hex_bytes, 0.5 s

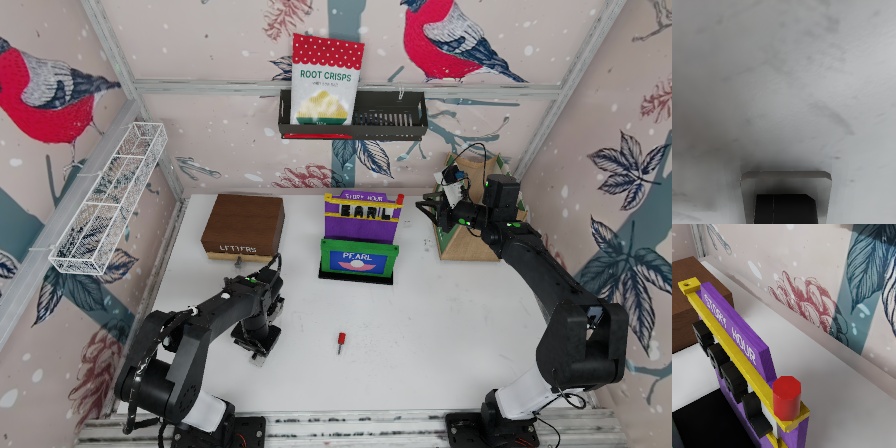R 234 635 591, -72 31 61, 65 0 76, 29. L -174 886 308, -6 99 -14, 92 0 -38, 41. Camera 919, 2 78 63, 100 -2 0

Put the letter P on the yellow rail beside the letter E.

800800800800800800ADD8107FA7F180080080092F
